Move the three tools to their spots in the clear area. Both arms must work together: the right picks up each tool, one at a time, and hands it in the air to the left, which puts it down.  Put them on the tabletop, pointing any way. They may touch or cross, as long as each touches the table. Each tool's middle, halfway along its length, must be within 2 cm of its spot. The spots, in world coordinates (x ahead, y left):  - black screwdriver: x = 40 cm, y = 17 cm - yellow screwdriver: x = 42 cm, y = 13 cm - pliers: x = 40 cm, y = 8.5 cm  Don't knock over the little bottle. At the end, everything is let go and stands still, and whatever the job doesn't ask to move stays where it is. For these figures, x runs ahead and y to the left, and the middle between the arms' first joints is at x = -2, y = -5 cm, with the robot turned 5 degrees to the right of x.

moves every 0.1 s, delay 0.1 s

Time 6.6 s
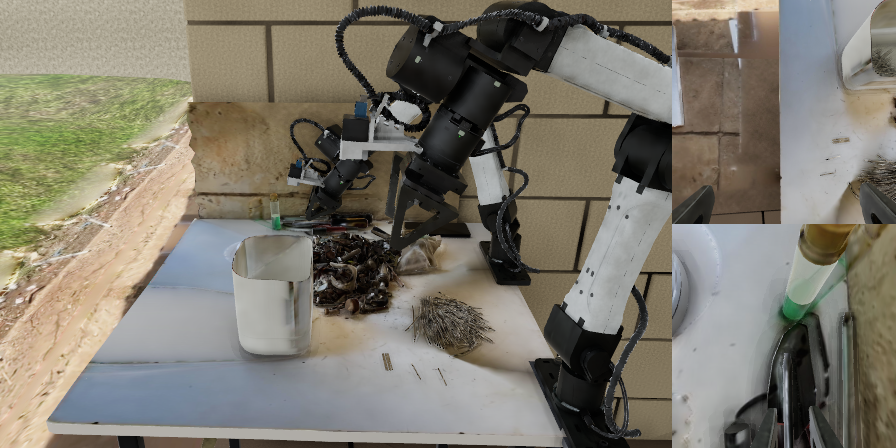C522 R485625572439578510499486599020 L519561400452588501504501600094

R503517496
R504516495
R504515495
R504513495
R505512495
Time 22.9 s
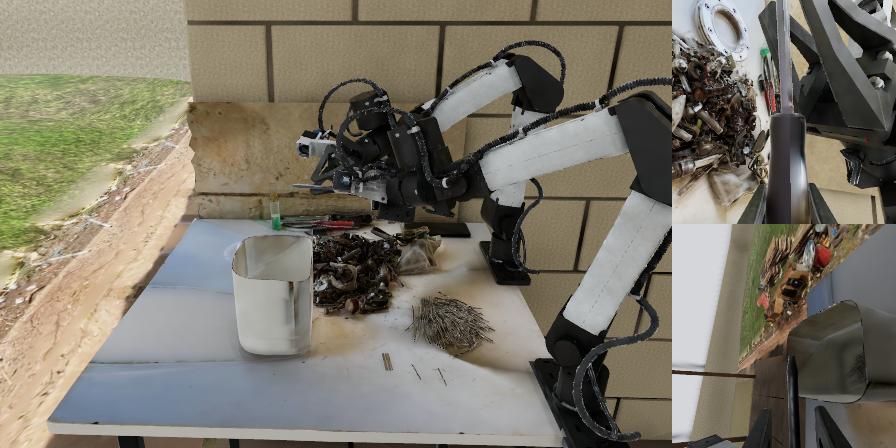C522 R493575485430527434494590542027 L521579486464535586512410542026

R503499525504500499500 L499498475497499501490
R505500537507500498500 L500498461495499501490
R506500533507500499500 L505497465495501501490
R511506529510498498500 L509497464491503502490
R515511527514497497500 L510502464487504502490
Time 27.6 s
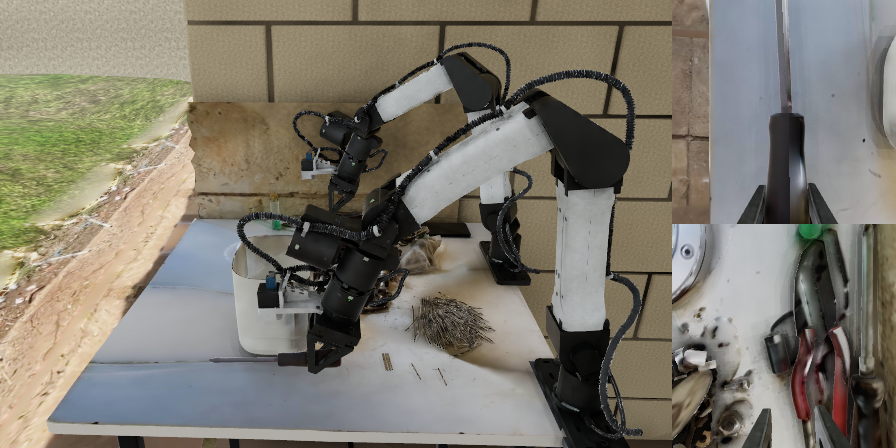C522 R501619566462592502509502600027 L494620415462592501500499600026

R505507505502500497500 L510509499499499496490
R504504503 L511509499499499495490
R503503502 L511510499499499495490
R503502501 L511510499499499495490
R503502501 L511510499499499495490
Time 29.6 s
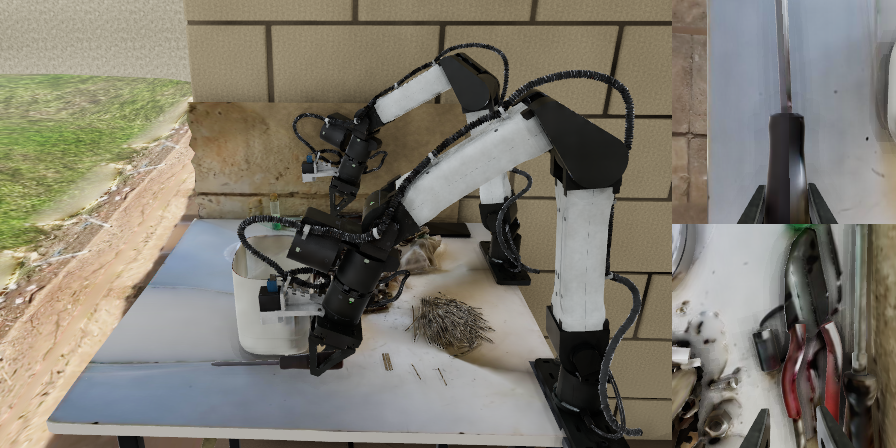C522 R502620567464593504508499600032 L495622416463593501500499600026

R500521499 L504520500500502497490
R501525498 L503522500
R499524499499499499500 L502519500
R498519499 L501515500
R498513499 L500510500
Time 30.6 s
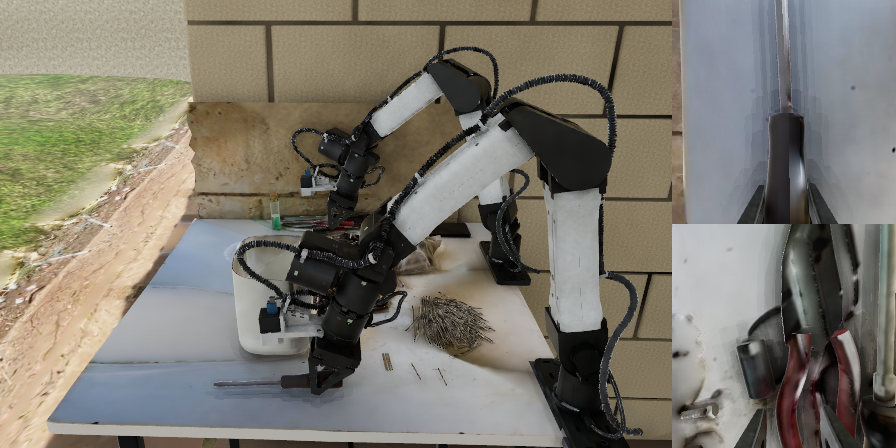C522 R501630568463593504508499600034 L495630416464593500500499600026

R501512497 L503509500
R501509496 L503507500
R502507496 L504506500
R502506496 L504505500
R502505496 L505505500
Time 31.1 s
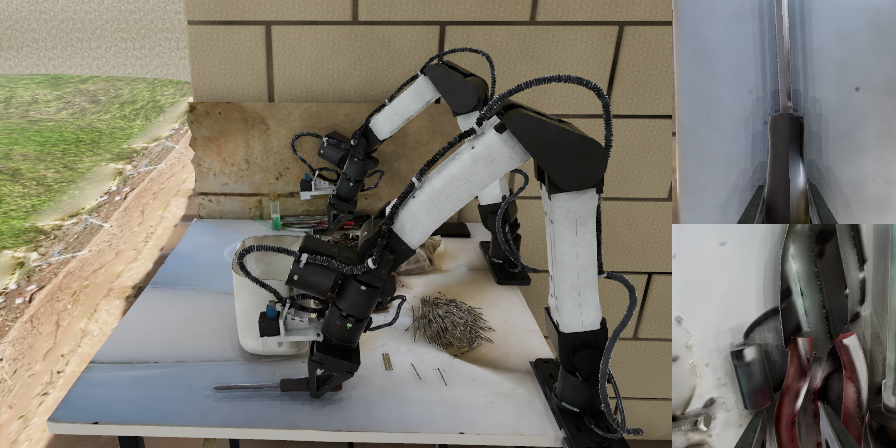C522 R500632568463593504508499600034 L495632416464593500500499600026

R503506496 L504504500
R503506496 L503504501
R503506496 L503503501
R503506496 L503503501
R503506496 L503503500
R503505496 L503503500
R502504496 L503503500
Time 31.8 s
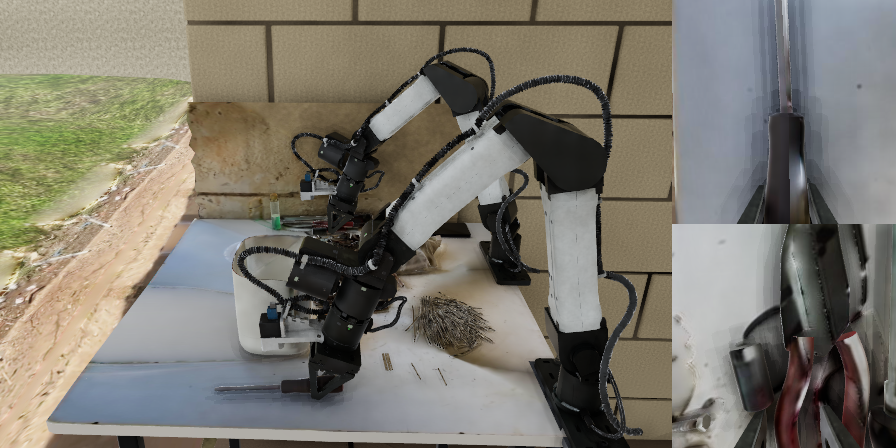C522 R500632568463593504508499600034 L495632416464593500500500600026

R502504496 L503503501
R502503497 L503503501
R502504496 L503503501
R502503496 L503503500
R502504496 L503503500
R502503496 L502502500
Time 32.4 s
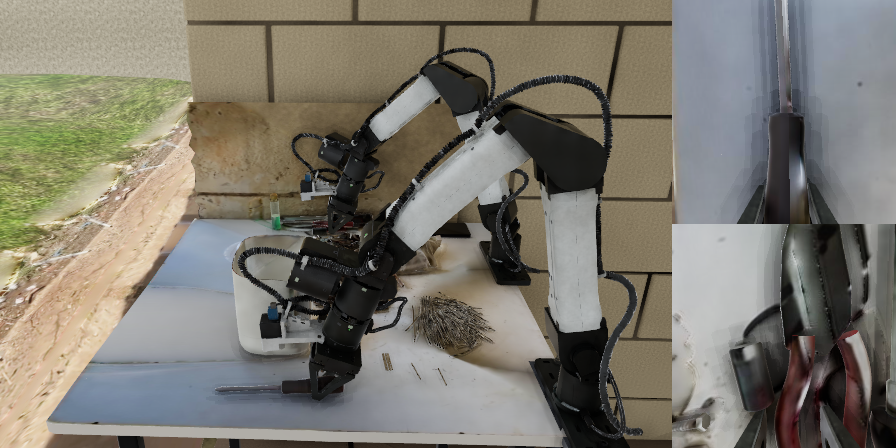C522 R501632568463593504508499600034 L496633415465594500501500600026

R501503497
R501503497
R501503497
R501503497
R501503497
R501503497
R501503497
R501503497
R501503497499499499466 L501501501500501500514
R501503497499499499466 L501501501500501500511
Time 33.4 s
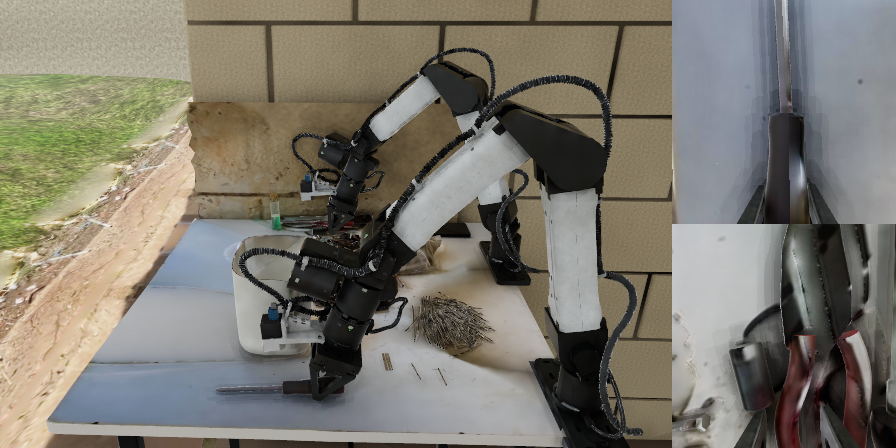C522 R500632568463593504507499600027 L496633415465594500502500600026

R502503498500499499480 L501501501500500500509
R502503498500499499480 L502501501
R502503498500500499480 L502501500
R502503498 L503501500
R504499498 L503497499
R505495498 L504494499
R508482497 L506482499
R511470495 L509470499
R516452489497499501490 L518453501505501501505
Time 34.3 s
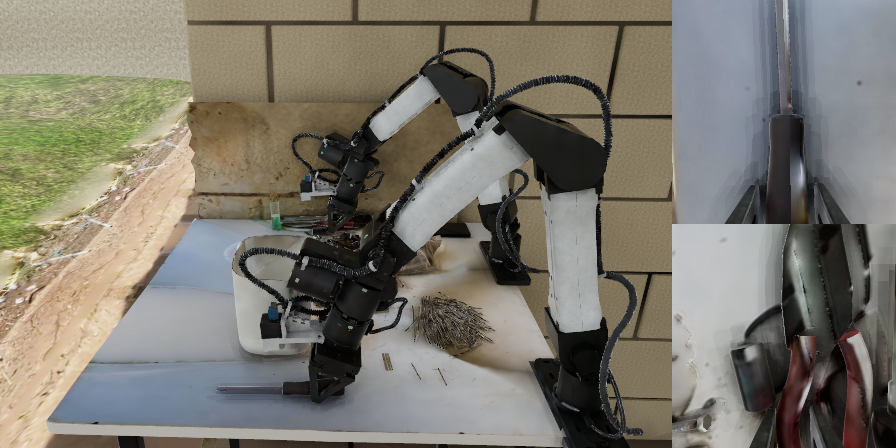C522 R501632568463593503507499600021 L497632415466594500502500600036

R519434485496499504490 L523437502509501504505
R517419479492498510490 L531429505515502507510
R507430485494498513490 L527449503512502505508
R506428481492498515490 L536458506515503503500
R507427474488497516490 L544465510518504500508
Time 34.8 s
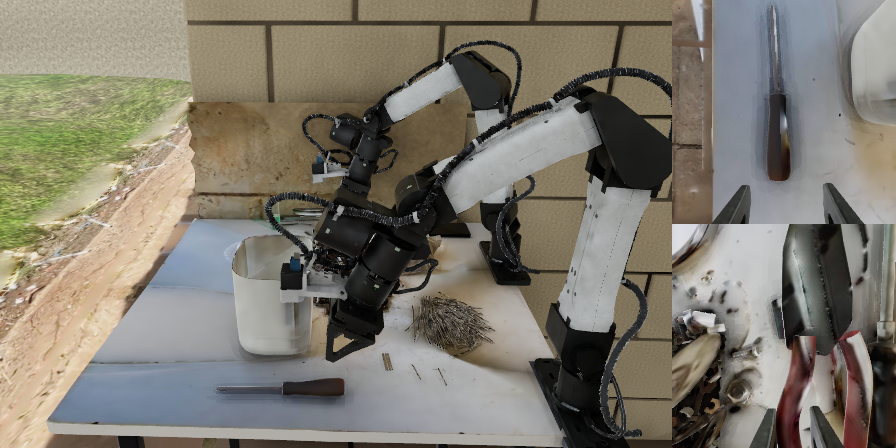C522 R509617562463593496507507600021 L502611416455588513505488599047

R510418466485497518490 L552459512521505501507
R504427474489498518490 L539465511516504502510
R502428469486498518490 L536468517518505502507
R502431463481498517490 L537473521520506500500
R503434456477498515490 L538473524523505499506
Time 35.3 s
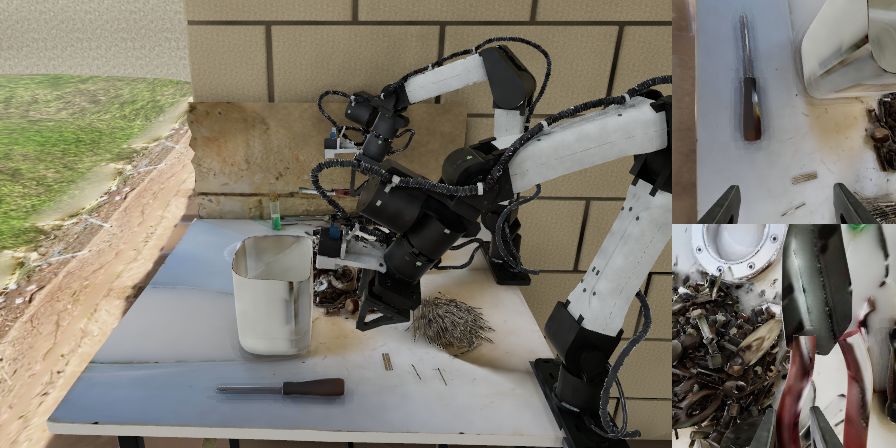C522 R513603552455587480503524597021 L514598419451581532509468594060

R503434452476498515490 L535469528525505501506
R501442461481499514490 L528477524520505500500
R500446458479498513490 L525482527522504498505
R500448453477497513490 L523482530524503498505
R501450446473496512490 L521481536527503498506
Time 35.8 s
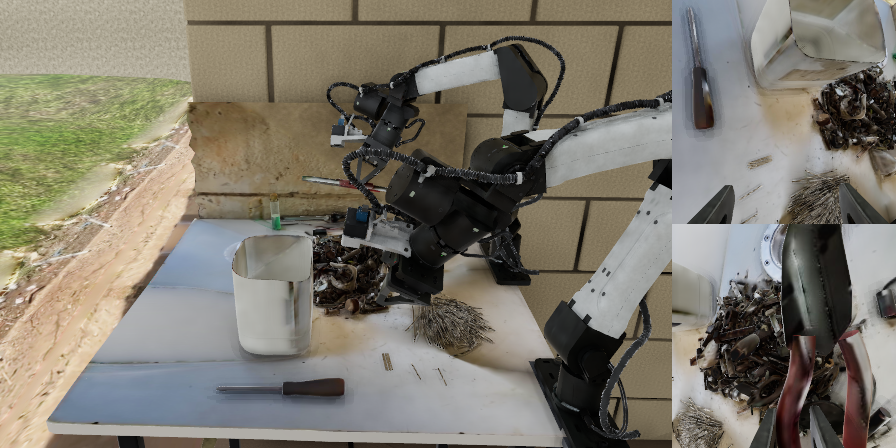C522 R515593540450577461503546589021 L521591427451570553516448584070

R502451440471495512490 L517478539528503500500
R505456438469495510490 L511477541529504501506
R505460439469495509490 L507477543529504502500
R503459441469495510490 L504476543529504502506
R500456444469496513490 L503473542529503503500
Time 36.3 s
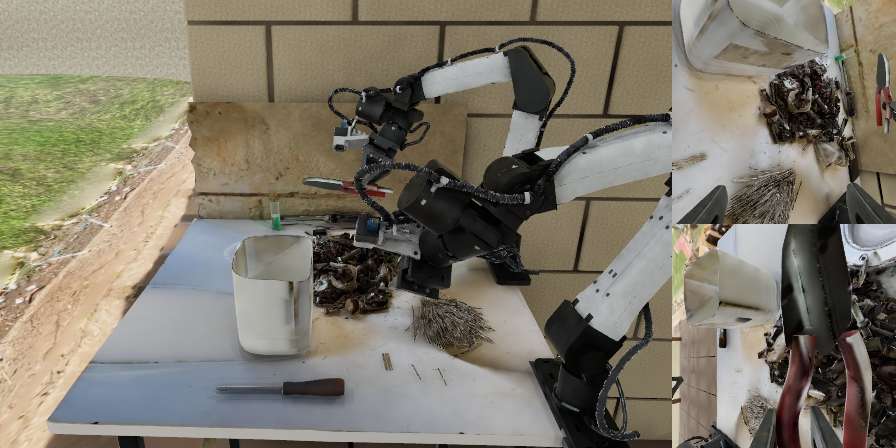C522 R517589521451561438502572570021 L526590441456552573515424563079

R499453445469496514490 L501470541530503504505
R499450446469495515490 L501468540530503505500
R498448448469494515490 L500467539530503505506
R499447449469494515490 L499464538530503506500
R499446453471494516490 L498462535529502507506
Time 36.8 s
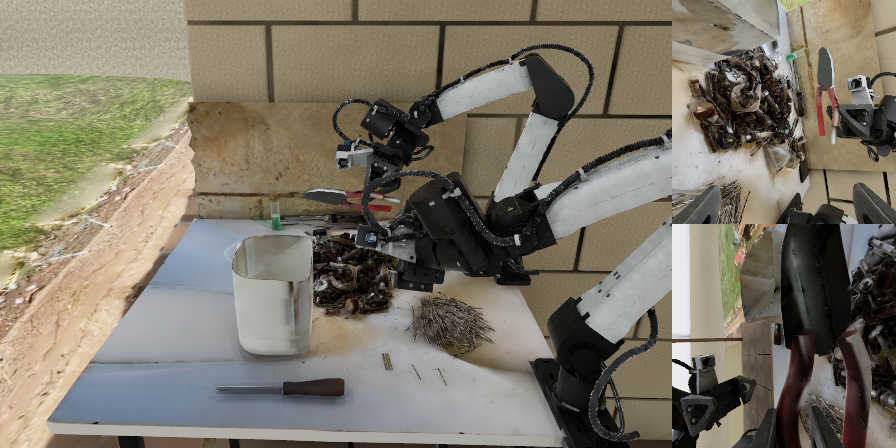C522 R518587503449538423504591542021 L528589456460528587515408536087

R500445458474494516490 L497463530526502506500
R499443466478494518490 L497464524523500506500
R499443477485494519490 L495466513517498507500
R501445481487494520490 L496469510515497507500
R503449482489495519490 L496474508513497506500
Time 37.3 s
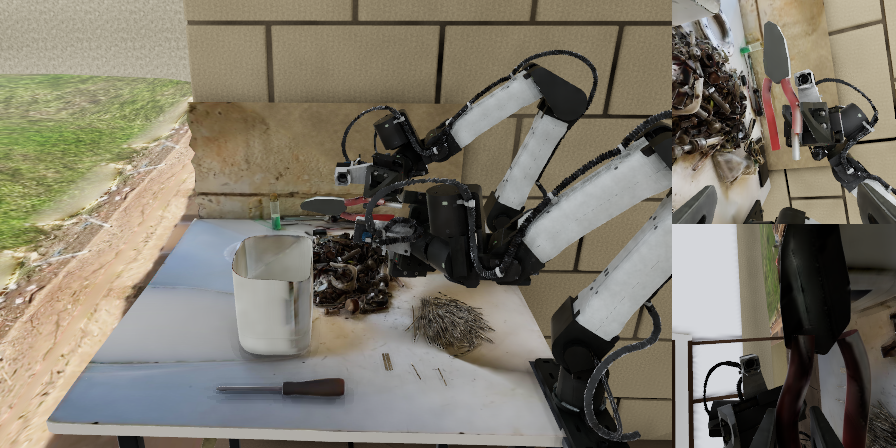C522 R517584492449519416504598520021 L528584466464509593517403516091

R506457481490494517490 L497479509512497505500
R506461483492495515490 L497482507511497504500
R503462486493496515490 L497481506510497504500
R503464489495497515490 L498481504509497504500
R502467489495498515490 L498482504509497504500
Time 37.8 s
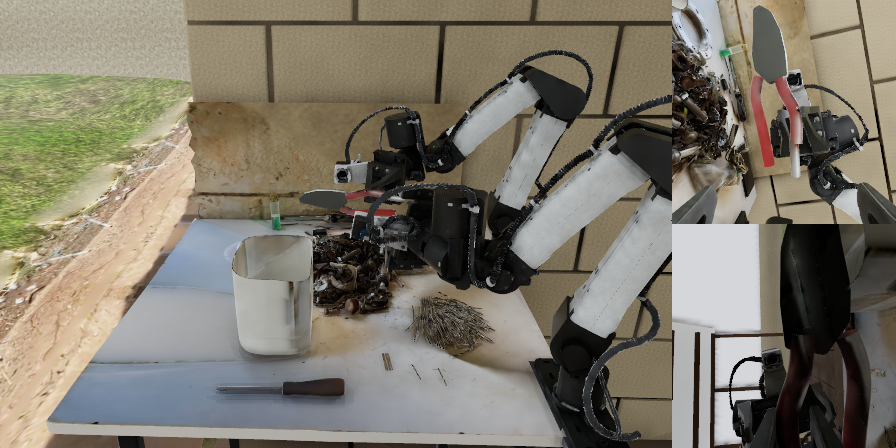C522 R518580486452508413500600508021 L528582470465499594519402506091

R502468489495499515490 L499484504509497503500
R502469491495499514490 L498486503508498502500
R501469494497500514490 L499486501507497502500
R500469497498501515490 L498486499505497503500
R501470498499501515490 L499487499504497503500
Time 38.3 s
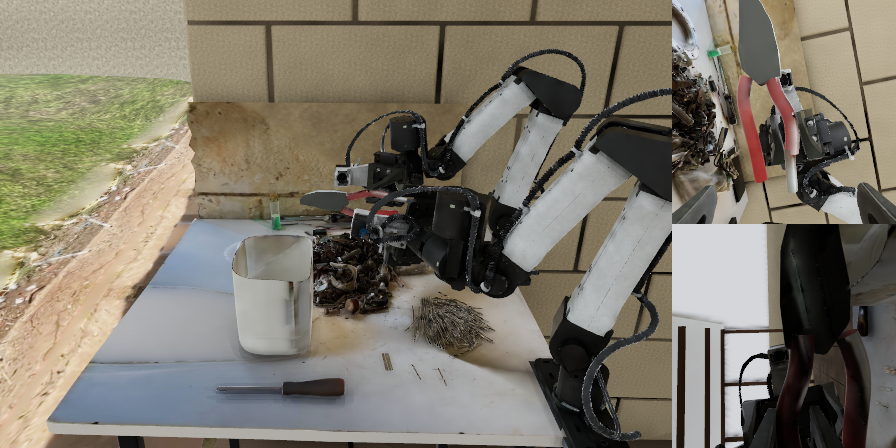C522 R518579484453504412500600504021 L528581471465494593519402501091

R501471498499500514490 L499489498504497502500
R501473498499500514490 L499489498504497502500
R501473498499500514490 L499490498504498502500
R502473498500500514490 L499490499503498501500
R502473498500500513490 L499491499503498501500
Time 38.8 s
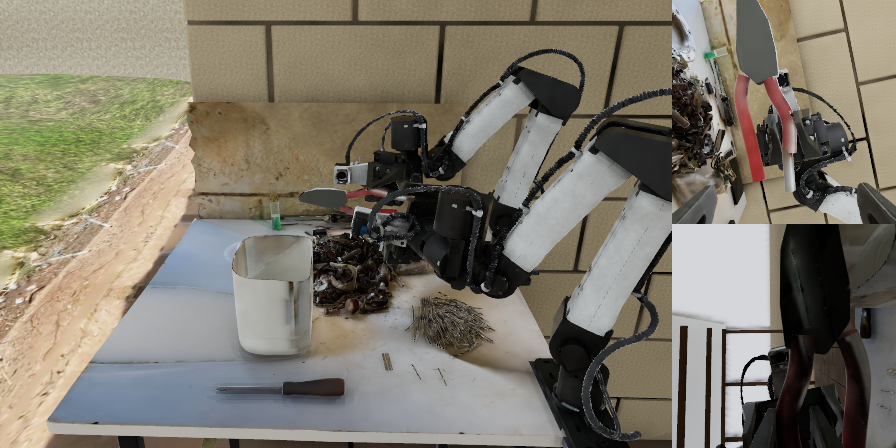C522 R518578484453503412499600504021 L528580471465493593520402500091

R502473498500500513490 L499491499503498501500
R502473498500500513490 L499491499503498501500
R502473498500500513490 L499491499503498501500
R502473498500500513490 L499491499503498501500
R502473498500500513490 L499491499503498501500
R502473498500500513490 L499492499503498501500
R502475498500500512490 L499493499
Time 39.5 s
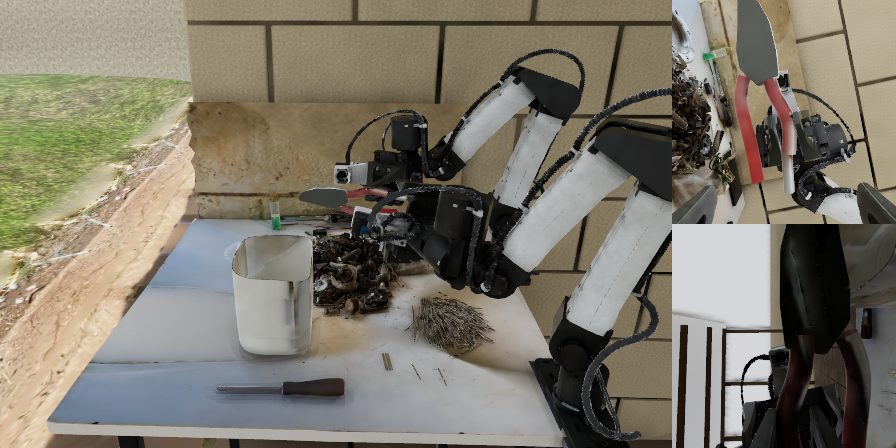C522 R518577484453502412496600504021 L528579471464492593520402499091

R500479499500501510490 L500494499
R498486500500501507490 L500496499
R497490501500501504490 L500497499
R497492501500501503490 L501497499
R497493501 L501497499
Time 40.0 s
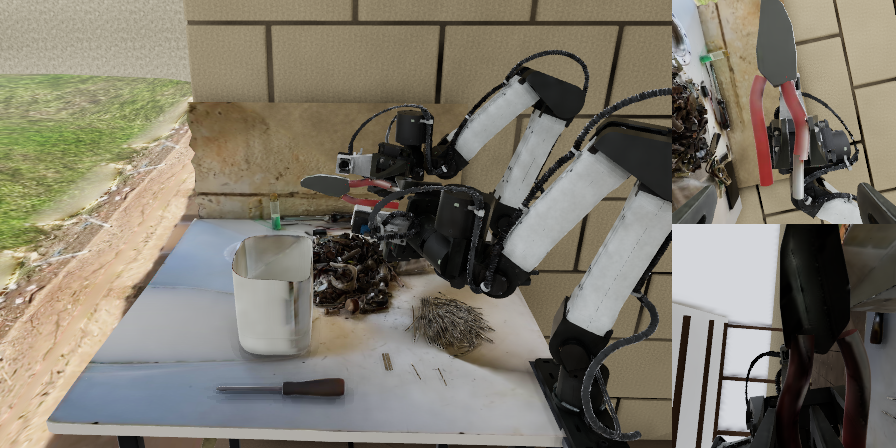C522 R519574483454498411490599504021 L527579471463491593520402498091

R497493501 L500497499
R497493501 L501497499
R497493501 L500497499
R497493501 L500497499
R497493501 L501497499
R497493501 L500497499
R498495501 L501497499
R499497501 L501497499
L500497499
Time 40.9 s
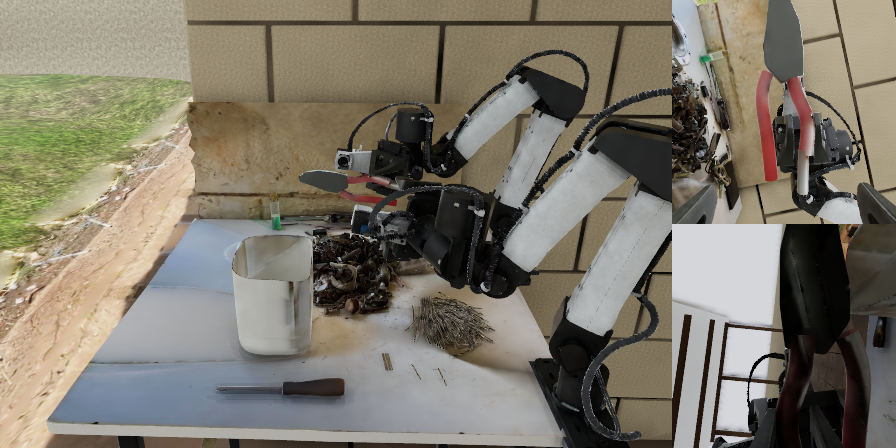C522 R519572483453497412488599504021 L527579471463491592520402498091

L500497499
L500497502
L500498505
L499498514
L497498521
L495498517
L491492515501497503500
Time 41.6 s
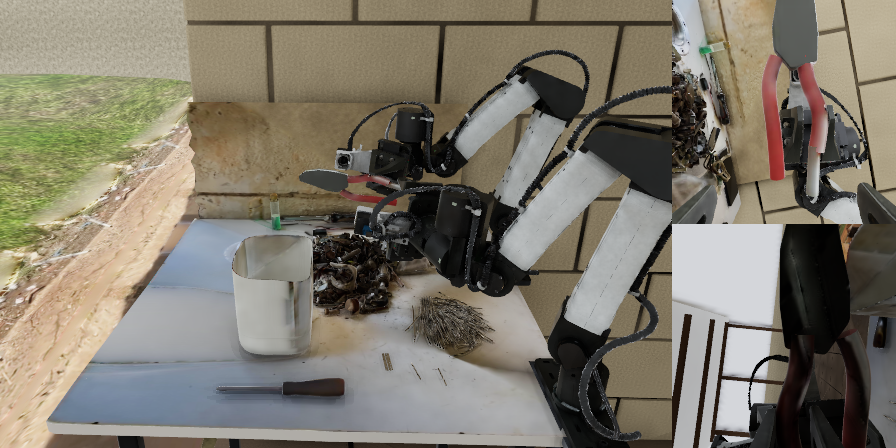C522 R519572483453497412487599504021 L529582477465493594516401499091

L489487514501496504500
L491486516501497505500
L492488513501498504500
L491492510500497504500
L492493510500498504500
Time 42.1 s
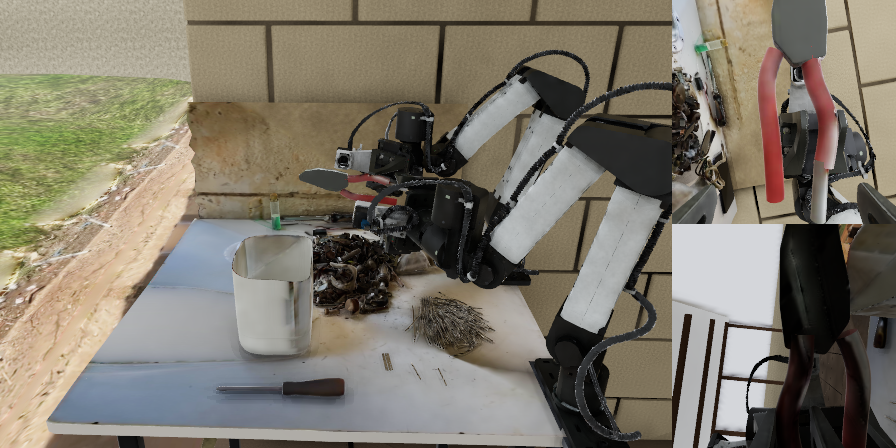C522 R519572483453497412487599504021 L528580481464492593517401498091

L493492511500498504500
L493491511500498504500
L493490510500498505500
L493491509500498505500
L493492507500499504500
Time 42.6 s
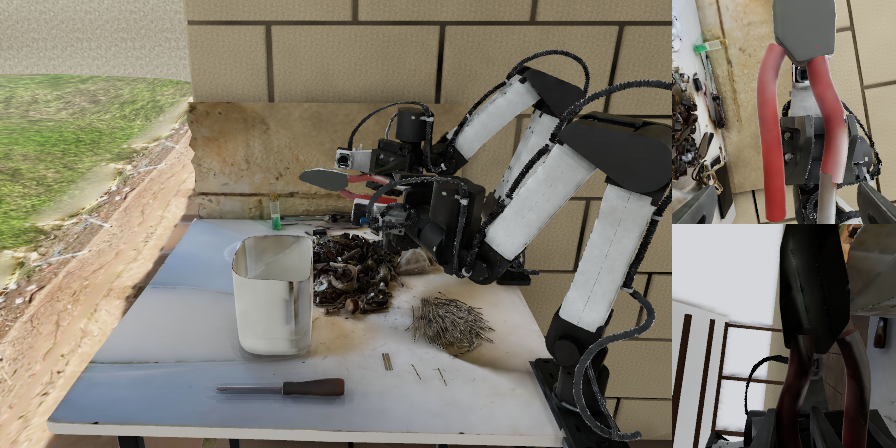C522 R519572483453497412487599504021 L528580485463492593517401498091

L494493505500499504500
L494492503500499504500
L495491503500499505500
L495491503500499505500
L495491503500499505500
L495491503500499504500
L495491503500499504500
L495491503500499504500
L496491503500500504500
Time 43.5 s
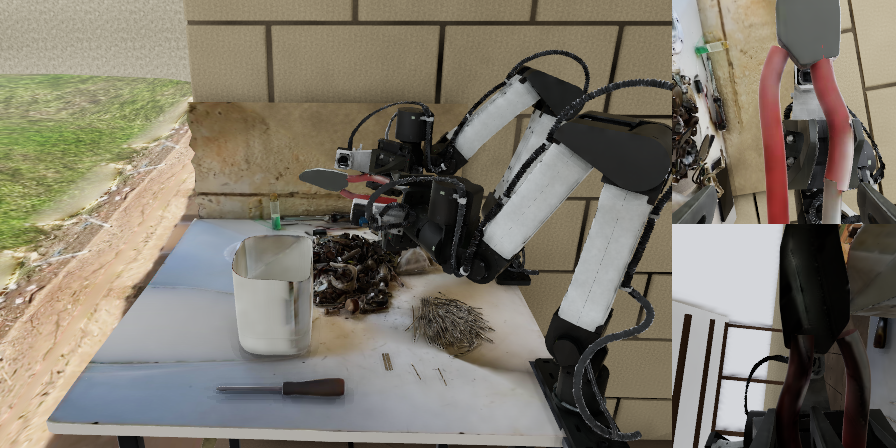C522 R519572483453497412487599504021 L527580485462492592516401498091

L496491503500500504500
L496491503500500504500
L496491503500500504500
L496491503500500504500
L497494503500500504500
L498499502
L499502501
hold
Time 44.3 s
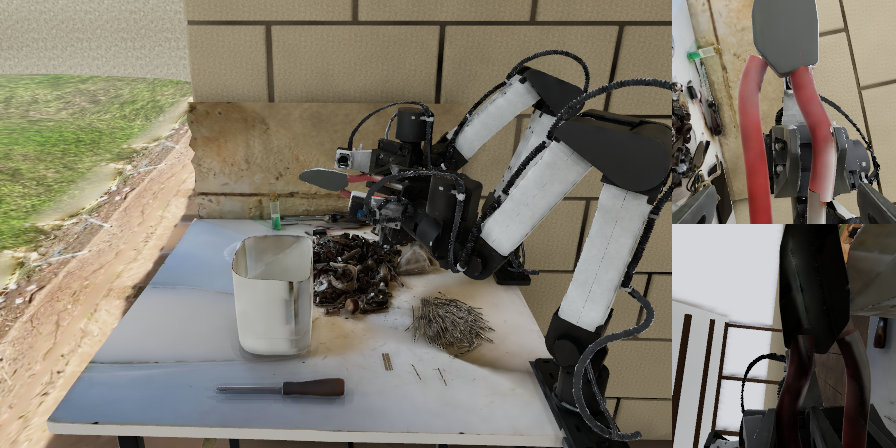C522 R519572483453497412487599504021 L526578486462490592520402498091

hold
hold
L499501501500500500460
L500500501500500500460
L500499500500500500460
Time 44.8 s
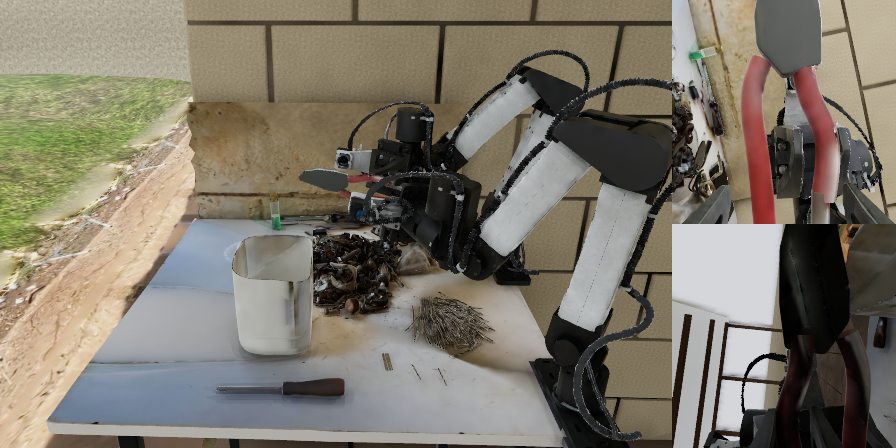C522 R519572483453498412488599504021 L526578486463490592520402498052

L500501500500500500460
L500502500499500499460
L500502500499500499460
L500501500499500499460
R500499499500500501514
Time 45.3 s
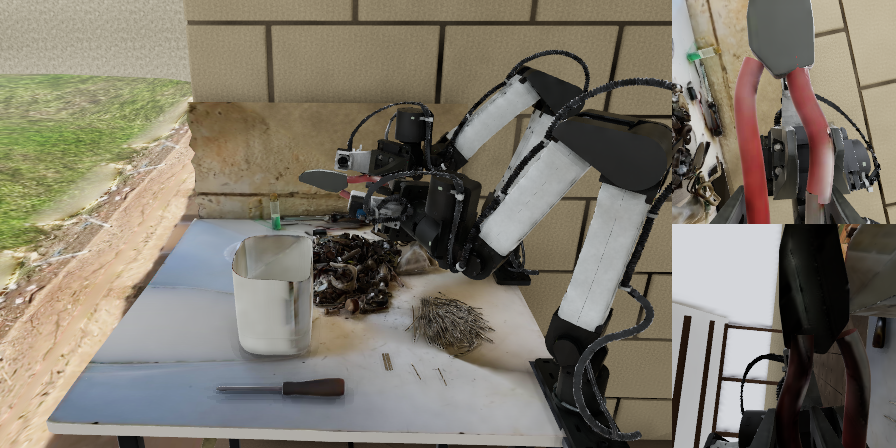C522 R518572483453498412488599504021 L526578486463490592521402498049

R500499499500500501513
R500499500500500501511
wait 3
R501501505 L501498495
R501501511 L501498491
R501504524504500500500 L501497479498500501490
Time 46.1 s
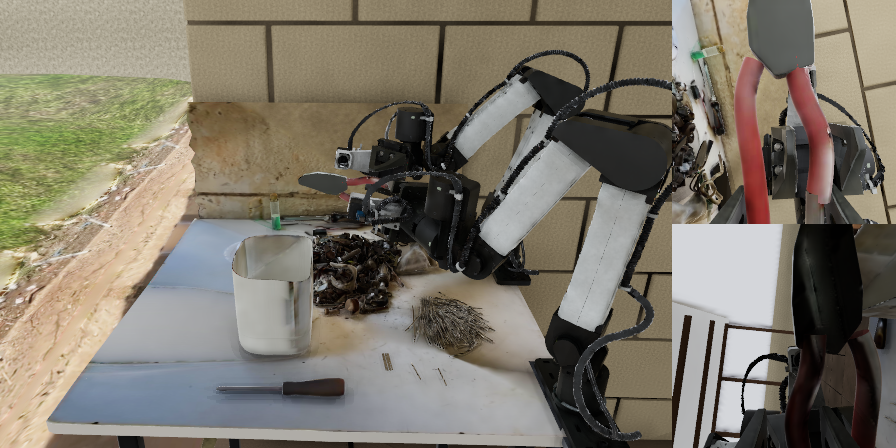C522 R519572484453497412488599504033 L526579486463492592519402499049

R500506538508501500500 L501497468497499501490
R501508530507500498500 L502497470498499502490
R502522523512498492500 L506495469494499504490
R501537521516498486500 L508494468489500506490
R498541528520499484500 L507495463485499506490
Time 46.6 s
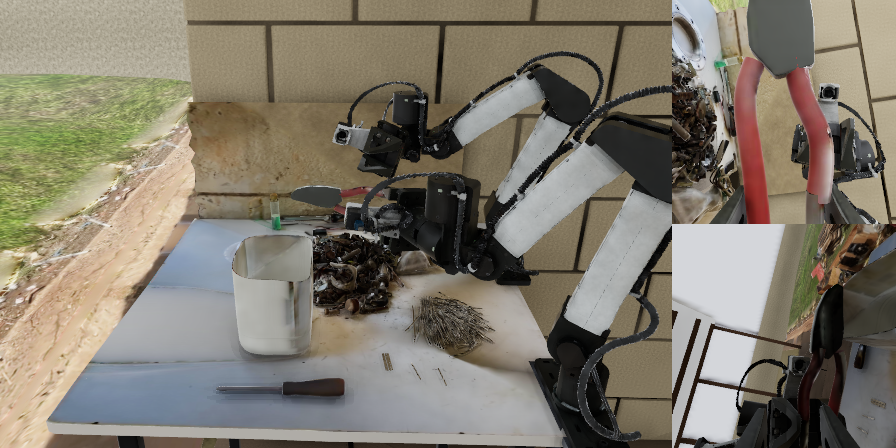C522 R515566497447504416475595520033 L524580474458501591514401508049

R500547532521501483500 L504497462483498507490
R502555532522501481500 L502501466482499505490
R503560534523502479500 L502500468481500504490
R505558535523504480500 L502497468481500505490
R508555532523503480500 L503494468481501506490
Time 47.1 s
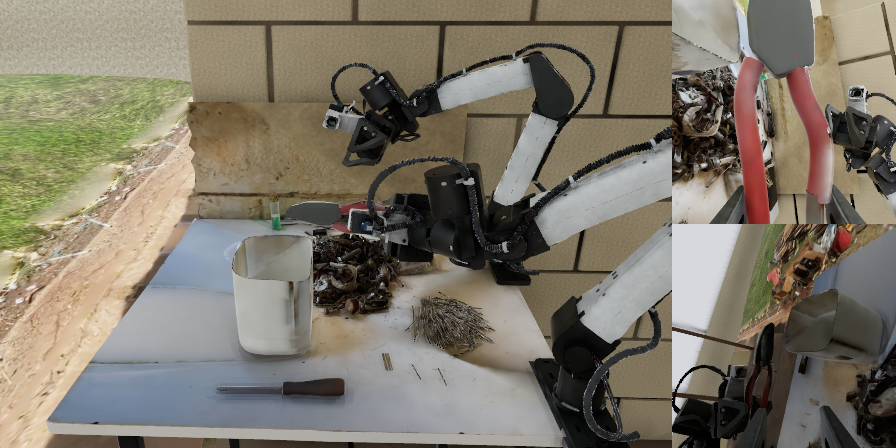C522 R508571512439530426478583551033 L522582458449522583512406532049

R509552530521503481495 L503494468481501506490
R508548531521503482495 L503495468481502506490
R507547532520504483500 L504495468481502506490
R506545533520505484500 L504494468482502506490
R505544533520505484500 L503494469482502506490
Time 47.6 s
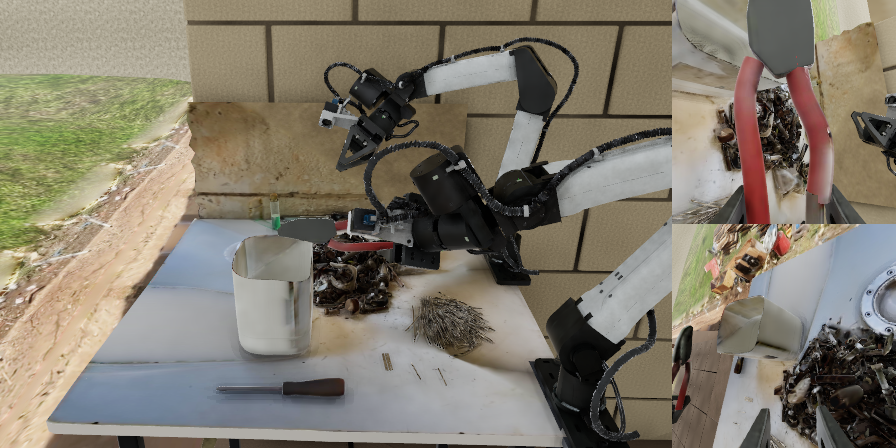C522 R505578524436552443485564576029 L521582444445541573509416553049

R504543534520506484500 L501495469482502506490
R503542535520506485500 L499498469481501505490
R504543535519507485500 L496501468480500504490
R503542536520507485500 L495505470480499503490
R501541538520507487500 L493507472480498503490
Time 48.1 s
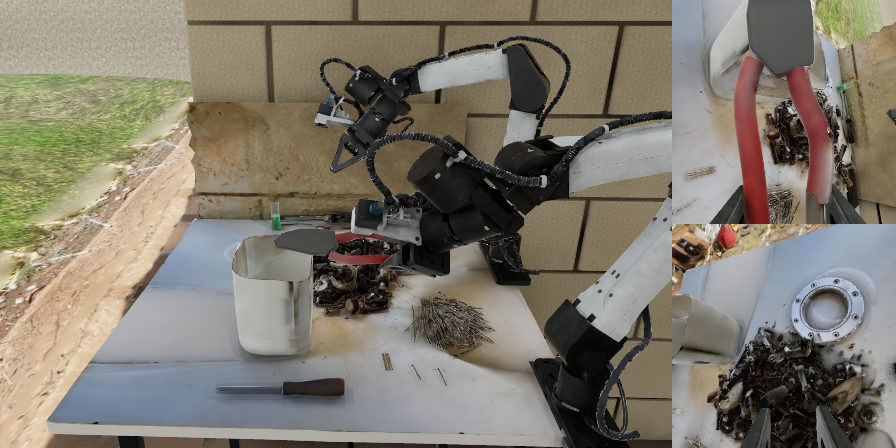C522 R502585539435570471495534594029 L520583430442558558507433574049

R498538540522507489495 L490511477481498502490
R497538540522506490495 L487513479481497501490
R496539540523506490500 L484517483481497501490
R496542540523506490500 L481519487480496501490
R497546538523507489500 L479524495481497501490
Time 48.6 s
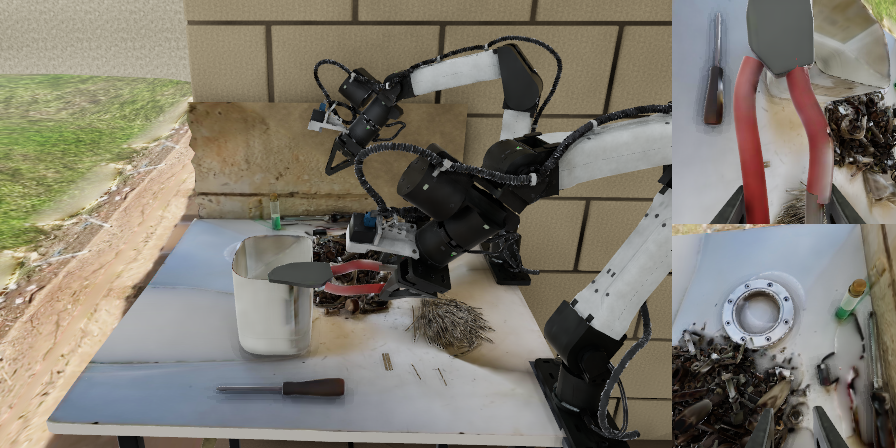C522 R498590552435576497502506600025 L519591422444572541501451587049

R498550537522507488500 L475529498481496501490
R501558534521507487500 L472533501482494501490
R501562530520506486500 L471537503484492501490
R504556520515504486500 L474529502489491502490
R503556518515504487500 L473527503490490503490
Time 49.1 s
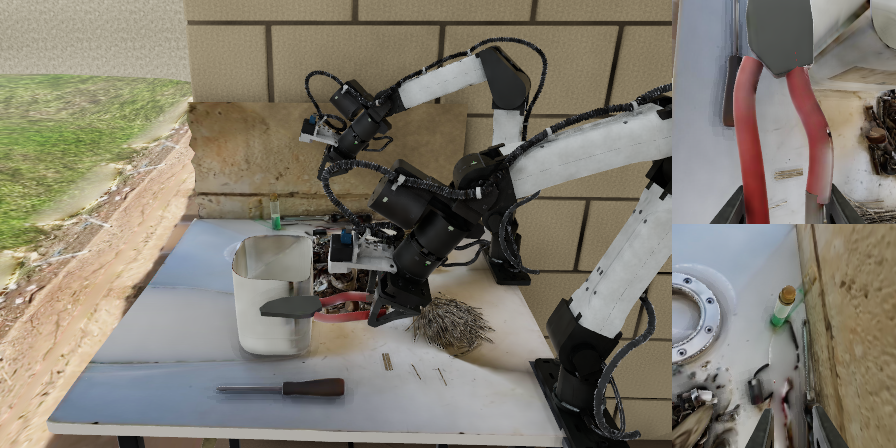C522 R493599568439574528510472596025 L515607426453585522499475597049

R504555517514504487500 L473524504491490504490
R505558515513504487500 L474524507492491504490
R507559512510503486500 L477522506494491503490
R509555508508503487500 L479517503495491504490
R509550505506503488500 L480512501496492505490
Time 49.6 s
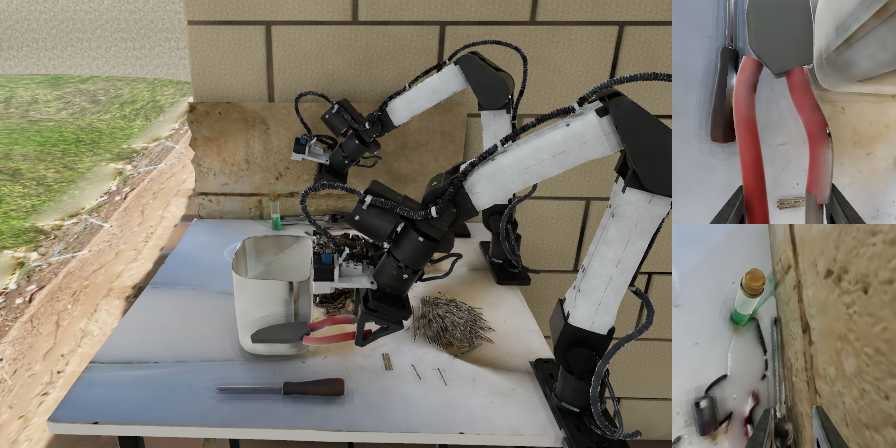C522 R490606576443570543512456589025 L511616429456589510496486599049

R511548502505502488500 L481508501497492506490
R512547500503502488500 L482505501498493506490
R514547498501502488500 L483503502498493506490
R514548497500502487500 L483503502499494506490
R515549495500502487500 L483502502499494506490
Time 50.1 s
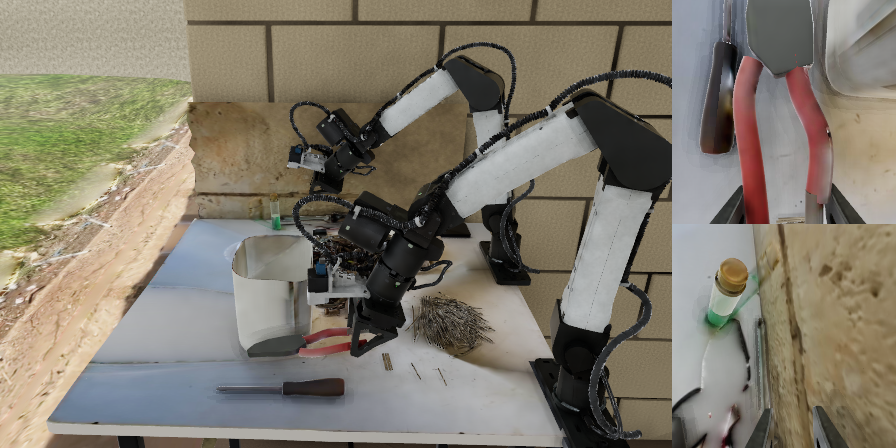C522 R488610580445566551514446583025 L509622430458590504493492599049

R515549495500501487500 L482501502499494506490
R516547494499501487500 L483500502499494506490
R517545493498501488500 L483497502500494506490
R517543492497501488500 L483494501500495507490
R518543491496501488500 L483492501501495508490
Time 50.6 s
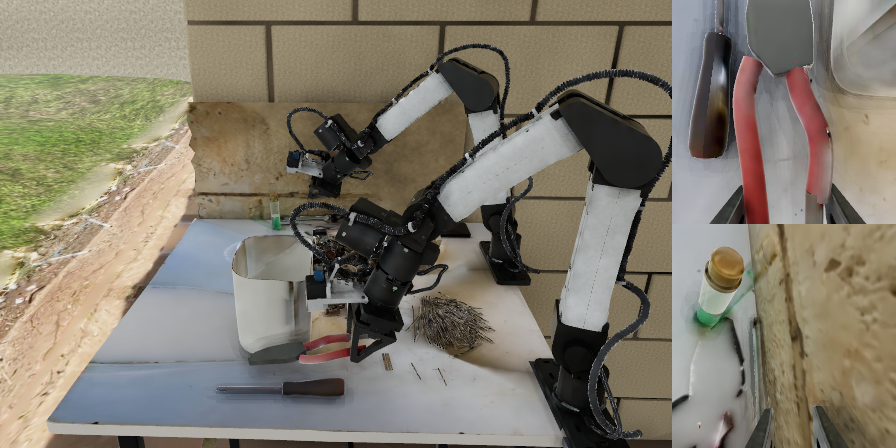C522 R487612581446565554513443581025 L509624430459591502492494600049

R518543490496501488500 L483492501501495508490
R518543490495501488500 L484493501501495507490
R518543490495501488500 L484493501501495507490
R518544490495501488500 L485493501501495507490
R518544490495501488500 L485493501501495507490
R518544490495501488500 L485493501501495507490
R518544490495501488500 L485493501501495507490
R518544490495501488500 L485493501501495507490
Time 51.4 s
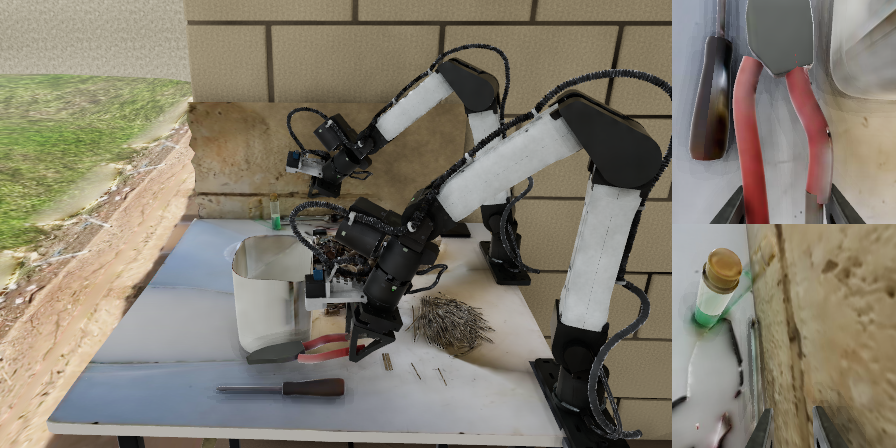C522 R488613581447565554513443581025 L508624430458591502491494599049

R516538491495501489500 L486494500501496506490
R512523494497501493500 L489495500501497505490
R507508497498501497500 L493497500500498503490
R506504498 L496499500
R505504498 L497499500
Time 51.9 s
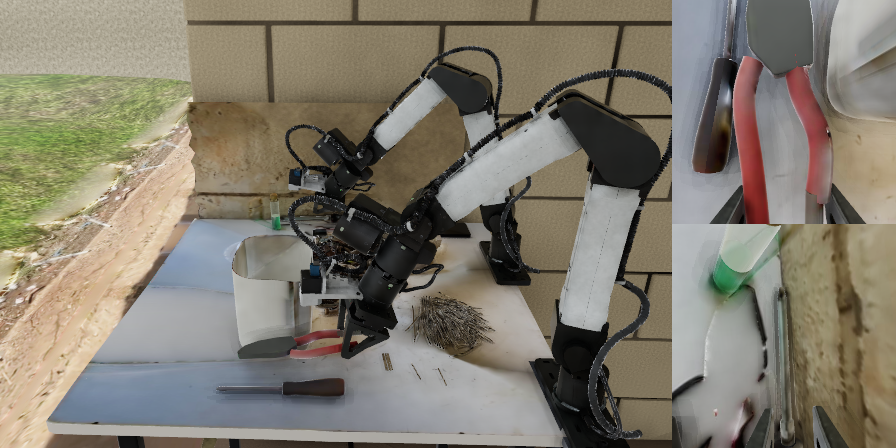C522 R491622579452570553508444582025 L505623430454589501488493599049

R505503498 L497499500
R505503498 L498499500
R505503498 L498499500
R505503498 L498499500
R505503498 L498499500
R505503498 L498499500
R505503498 L498499500
R504502499 L498499500
R503501499
R503501499
